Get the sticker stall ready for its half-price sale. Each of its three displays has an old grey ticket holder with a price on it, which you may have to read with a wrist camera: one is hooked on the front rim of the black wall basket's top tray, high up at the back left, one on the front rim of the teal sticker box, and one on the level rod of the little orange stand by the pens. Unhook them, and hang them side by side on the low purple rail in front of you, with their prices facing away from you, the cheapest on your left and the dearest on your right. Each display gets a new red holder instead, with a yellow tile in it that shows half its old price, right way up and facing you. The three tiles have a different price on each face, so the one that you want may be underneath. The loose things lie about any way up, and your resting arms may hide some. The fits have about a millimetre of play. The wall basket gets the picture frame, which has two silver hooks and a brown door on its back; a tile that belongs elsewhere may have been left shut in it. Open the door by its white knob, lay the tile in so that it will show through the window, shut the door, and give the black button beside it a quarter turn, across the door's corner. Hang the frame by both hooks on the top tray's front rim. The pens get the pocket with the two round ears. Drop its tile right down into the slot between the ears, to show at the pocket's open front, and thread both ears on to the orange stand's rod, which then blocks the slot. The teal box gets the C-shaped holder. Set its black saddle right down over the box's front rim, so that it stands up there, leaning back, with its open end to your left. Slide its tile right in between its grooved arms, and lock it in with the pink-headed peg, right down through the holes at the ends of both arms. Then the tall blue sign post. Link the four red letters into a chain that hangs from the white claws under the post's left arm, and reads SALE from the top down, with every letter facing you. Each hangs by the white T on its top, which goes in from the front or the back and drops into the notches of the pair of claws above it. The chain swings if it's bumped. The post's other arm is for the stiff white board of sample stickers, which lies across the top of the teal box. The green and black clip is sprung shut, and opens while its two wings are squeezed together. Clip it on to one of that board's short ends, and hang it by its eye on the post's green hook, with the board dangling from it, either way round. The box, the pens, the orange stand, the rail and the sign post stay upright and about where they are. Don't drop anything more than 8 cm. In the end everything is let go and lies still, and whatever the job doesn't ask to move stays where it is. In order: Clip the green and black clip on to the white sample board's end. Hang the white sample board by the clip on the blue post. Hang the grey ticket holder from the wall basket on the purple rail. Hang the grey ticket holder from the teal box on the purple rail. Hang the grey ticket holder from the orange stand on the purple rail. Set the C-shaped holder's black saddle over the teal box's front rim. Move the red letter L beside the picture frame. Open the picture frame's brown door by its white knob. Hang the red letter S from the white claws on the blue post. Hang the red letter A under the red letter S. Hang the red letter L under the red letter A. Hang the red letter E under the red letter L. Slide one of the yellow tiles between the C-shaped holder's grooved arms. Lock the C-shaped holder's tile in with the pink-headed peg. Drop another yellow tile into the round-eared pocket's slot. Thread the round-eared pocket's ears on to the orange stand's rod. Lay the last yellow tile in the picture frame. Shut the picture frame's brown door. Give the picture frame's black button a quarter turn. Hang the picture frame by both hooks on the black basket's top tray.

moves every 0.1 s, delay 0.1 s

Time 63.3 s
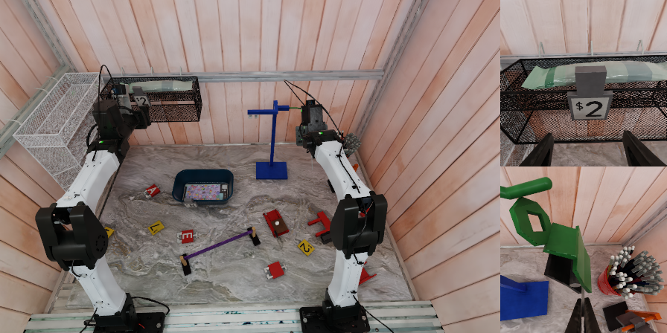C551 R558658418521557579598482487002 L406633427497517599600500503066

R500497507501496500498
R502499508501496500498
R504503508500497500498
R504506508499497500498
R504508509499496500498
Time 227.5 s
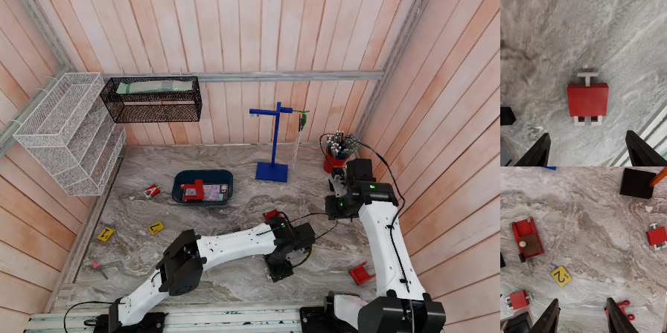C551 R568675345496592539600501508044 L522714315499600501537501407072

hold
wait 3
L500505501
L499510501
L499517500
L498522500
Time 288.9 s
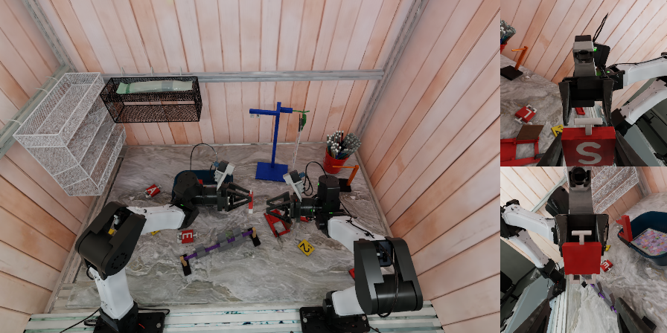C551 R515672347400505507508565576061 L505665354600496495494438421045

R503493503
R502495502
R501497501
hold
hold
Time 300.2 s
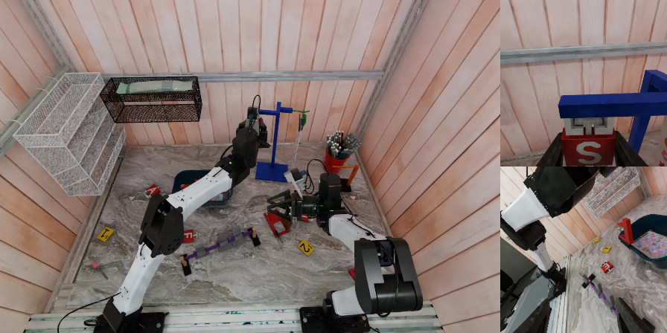C551 R516670348400504506507564577061 L507644422513499599599500487045

L500502500499500500515
L500502500499500500515
L500498500501500499510
L500490500504499496500
L500487500505499496500
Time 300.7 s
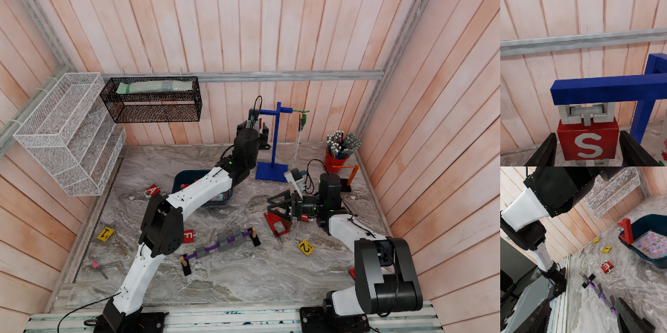C551 R516670348400504506507564577061 L508648422513505599599503487060

L500488500505499496500
L500489498504499496500
L501491496503499497500
L500495493
L498498490
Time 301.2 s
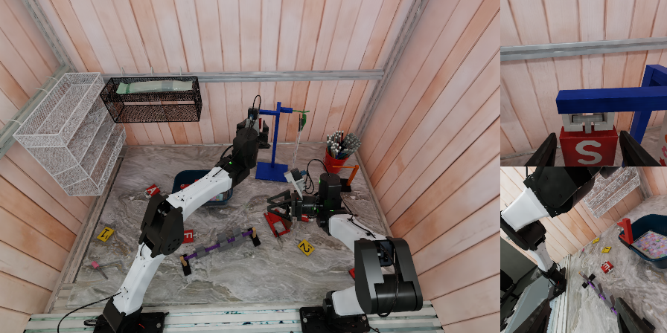C551 R516670348400504506507564577061 L508646422513501599599501487060

L496497485
L496487479
L496472479504500496500
L495463480506500495500
L494464482506499494500
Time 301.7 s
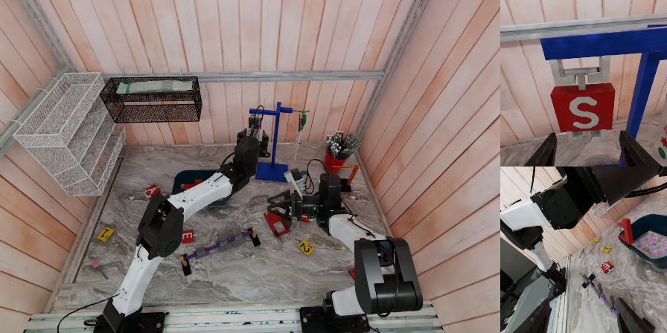C551 R516670348400504506507564577061 L508654418513506599599504486060

L494472483505499496500
L495478484504499497500
L496480484503499497500
L496479484503499497500
L496476485503499497500
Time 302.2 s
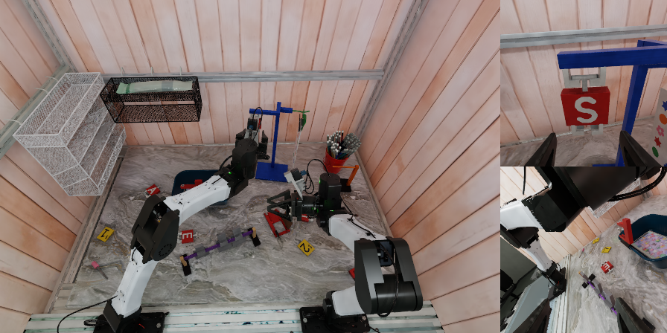C551 R516670348400504506507564577061 L507652414513504599599503487060

L495475487504499497500
L495475490504499497500
L496478492503499497500
L496479493503500498500
L496480493503500498500
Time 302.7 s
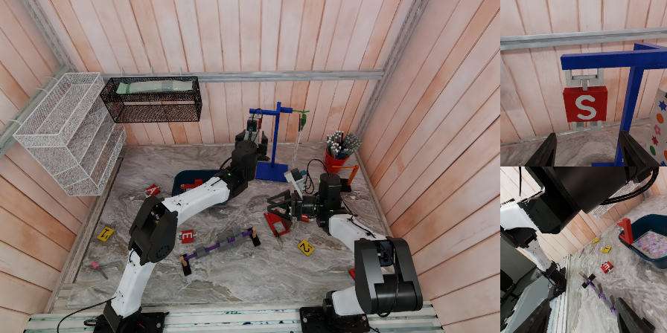C551 R516670348400504506507564577061 L506650413513503599599502487060

L497480493503500498500
L497480494503500498500
L499486495
L500494498
L501503500
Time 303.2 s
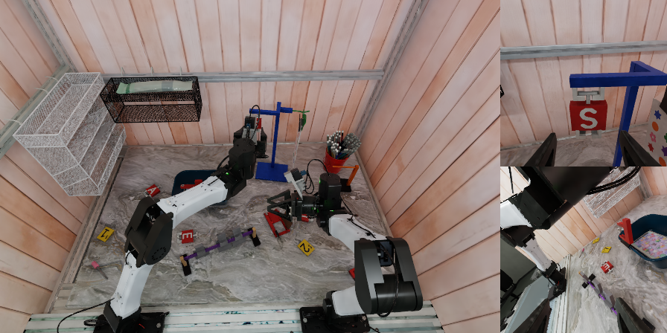C551 R516670348400504506507564577061 L506644411513499599599499487060

L501507501
L501507501
L501507501
L501507501
L501507501
L501506501
L501505501
L501505501
L501505501
L501505501
L501505501
L501505501
L501504501
L501504501
L501503501
L495516500493502504512
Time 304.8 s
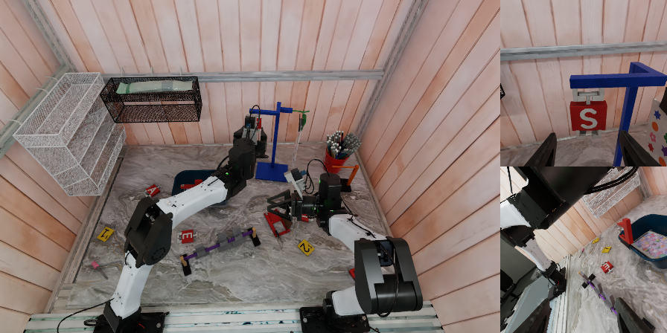C551 R516670348400504506507564577061 L505644411513499599599500487060

L489528500488504508512
L475532497484506509506
L464520493484507507500
L454501492486507503500
L465479493493505498500
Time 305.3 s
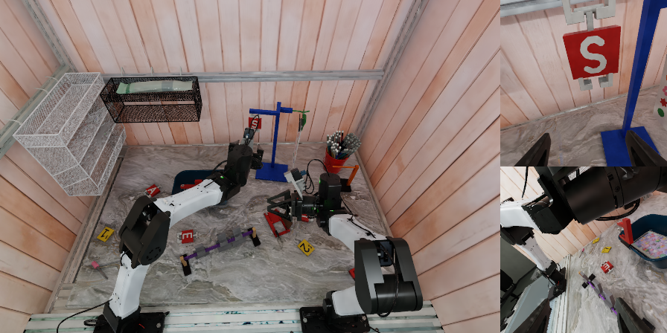C551 R516670348400504506507564577061 L500663410516522596597512481071

L469480491494506497500
L470492489491507499500
L464505487487508501500
L472499491490506500500
L469496492491506500500
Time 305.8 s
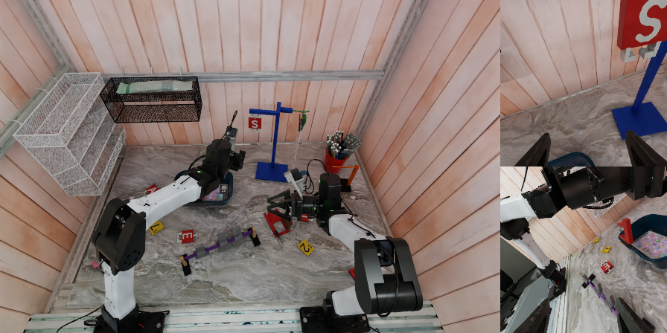C551 R516670348400504506507564577061 L485665407520536591596512474071

L469496489491507501500
L463500486488509502500
L458500486488509503500
L458501486487509503500
L461504483487510504500
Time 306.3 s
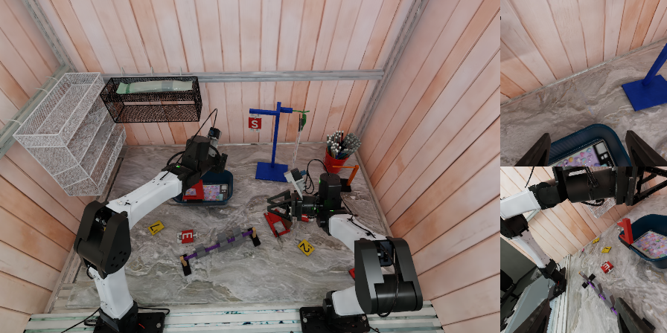C551 R516670348400504506507564577061 L470671405523552582594511467071

L476500485491509503500
L476502484491509503500
L473504484491509504500
L466505483489509505500
L469500487492507504500
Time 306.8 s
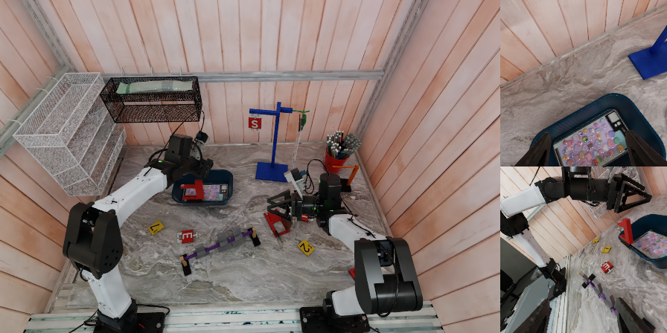C551 R516670348400504506507564577061 L458678402525566570590511458071

L470501487492507503500
L471500487492508502500
L467503488491509502500
L475497492494507501500
L476499495495507501500
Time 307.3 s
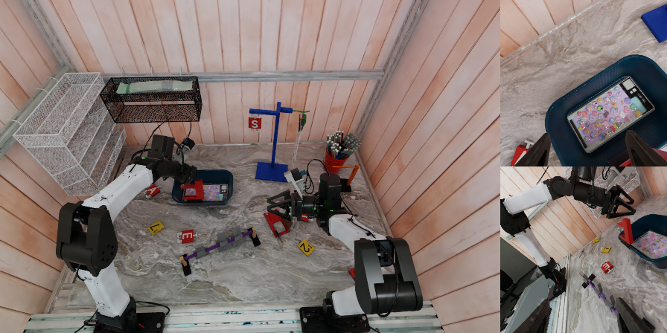C551 R516670348400504506507564577061 L443686397524578558587509451071

L476504496494508502500
L472511496492508502500
L466517498491508503500
L464519499490508503500
L468517499491508503500
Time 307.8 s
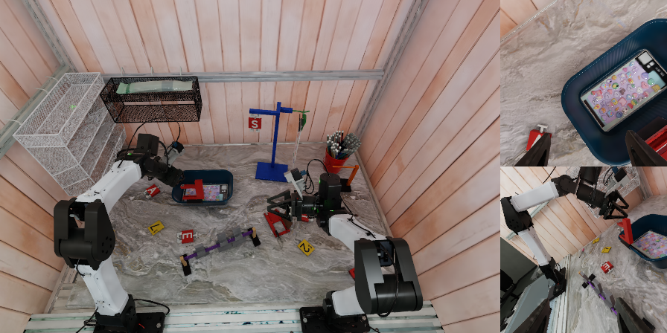C551 R516670348400504506507564577061 L429693396523586546583508444071

L468516500492508502500
L468517499492508502500
L468516499492508502500
L467518499491508503500
L468519498490508503500
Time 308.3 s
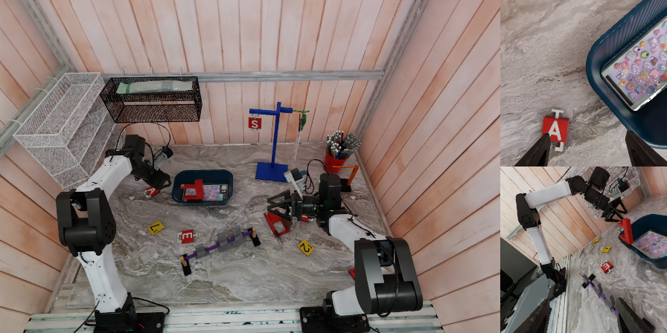C551 R516670348400504506507564577061 L416701397521591536579506439071

L469518497491508503500
L478513495493506502500
L481510495494505501500
L483507498495505501500
L483506501496504502500
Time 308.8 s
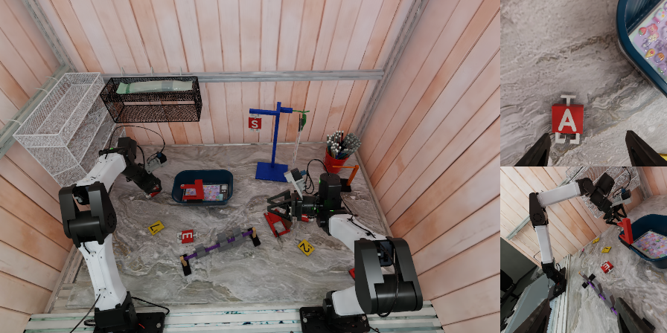C551 R516670348400504506507564577061 L406709396520595525574503433071

L483507499496503502500
L485506497496502501500
L487504498496502501500
L488503498497501500500
L489503498497501500500
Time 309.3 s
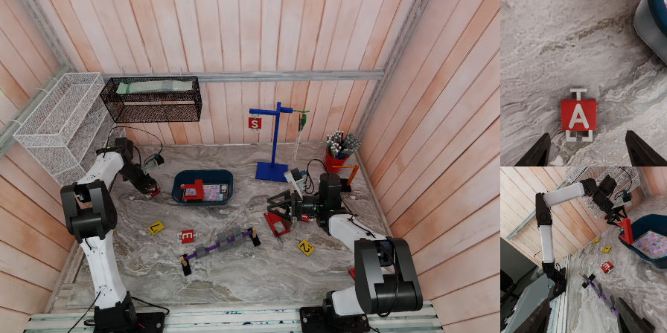C551 R516670348400504506507564577061 L401712397518596522571502430071

L490503498497500500500
L490502499497500500500
L492501499
L494500498
L496498497
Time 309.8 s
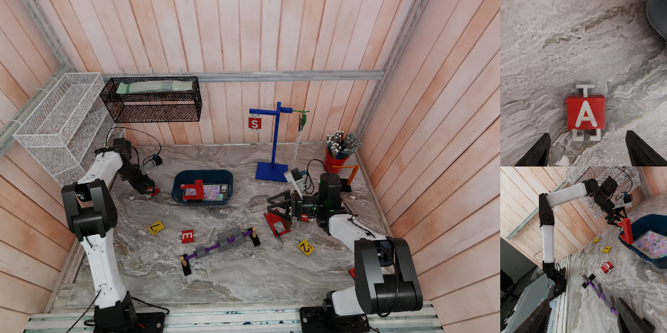C551 R516670348400504506507564577061 L399714398517596520570502429071

L497498497
L497498498
L497498498
L497498498
L498499498
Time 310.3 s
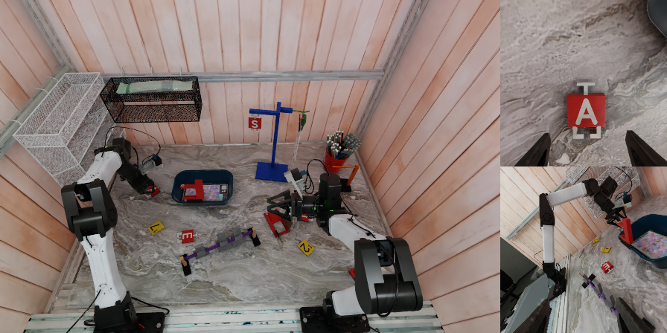C551 R516670348400504506507564577061 L398713397517597519571501429071

hold
hold
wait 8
L503505502
L504509504501501501500
L505515505
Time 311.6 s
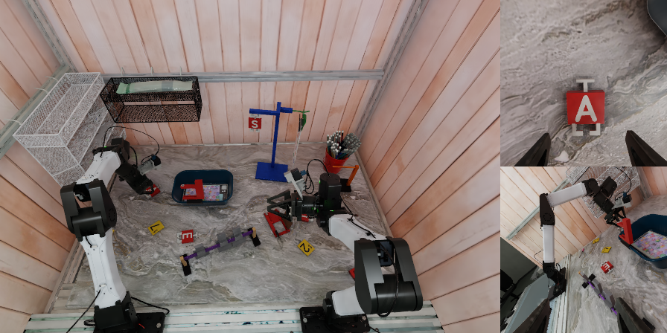C551 R516670348400504506507564577061 L398714397518597518571500429071

L504519504
L504521502
L505520500
L505516500
L505514500
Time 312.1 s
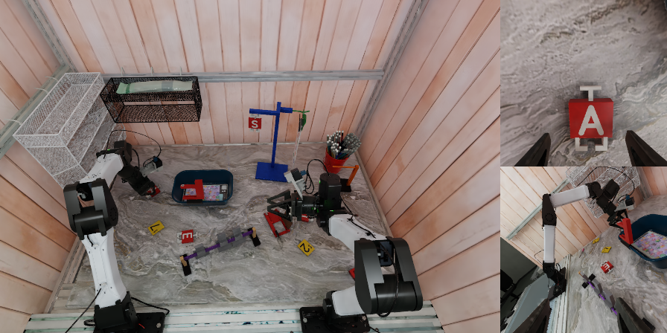C551 R516670348400504506507564577061 L398719399518597519571501429071

L504513499
L504515498
L505517498
L505515497
L504512497
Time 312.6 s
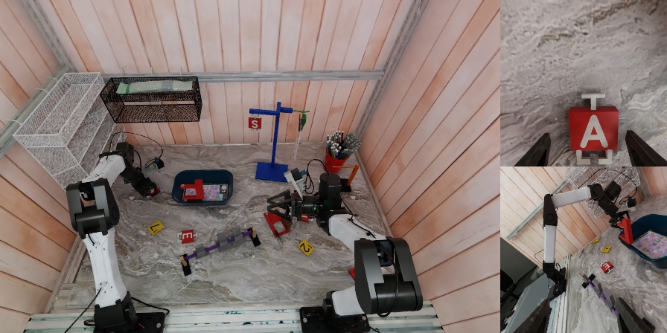C551 R516670348400504506507564577061 L398721400518596520570502429071

L503508496
L502507497
L503507496
L503507496
L502506496
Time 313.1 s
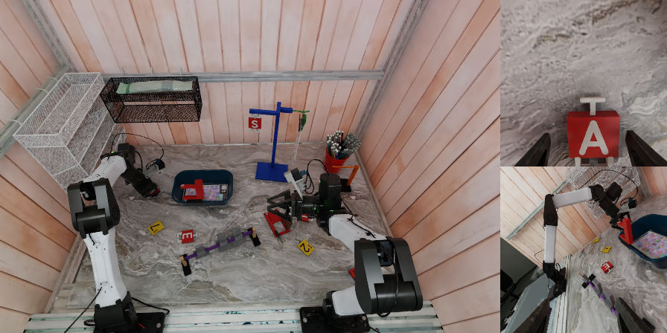C551 R516670348400504506507564577061 L399723399518597519570501429071

L501503498
hold
hold
hold
hold
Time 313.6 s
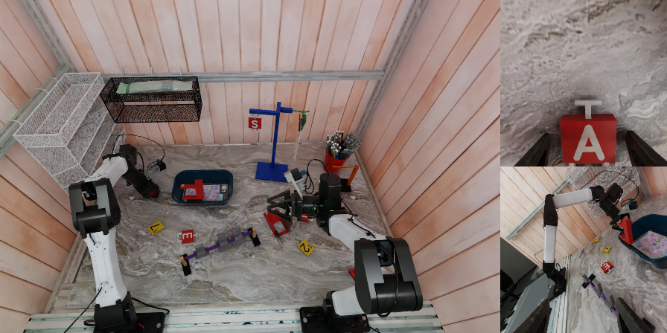C551 R516670348400504506507564577061 L399724399517597519571501429071

hold
hold
L500500500500500500468
L500500500500500500468
L500500500500500499484
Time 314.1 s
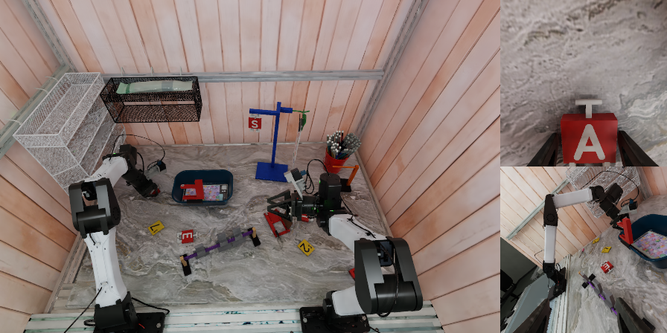C551 R516670348400504506507564577061 L399724399517597519571501429051

L500500500500500499495
L500500500500500499495
L500500500500500500495
L500500500500500500505
hold
L497482497
L494465495
L495465497
L497468501
L496474502503500500500
